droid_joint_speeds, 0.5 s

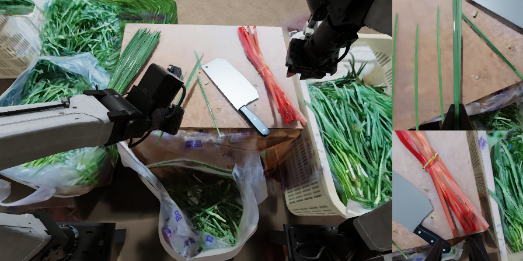R joints 12 107 92 -64 5 25, 392 -243 134, 21 -4 -98, -25 -97 -1, 32. L joints -41 95 52 -16 -11 -16, 314 78 61, 51 -20 -84, -37 -93 -1, 7. Camera 40 11 561, 41 0 -91, 1 -100 0

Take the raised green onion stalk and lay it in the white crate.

[0.39, 0.13, 0.24, -0.08, 0.20, 0.46, 0.67, -0.40, 0.27, 0.17, 0.23, -0.34, -0.23, 0.96]
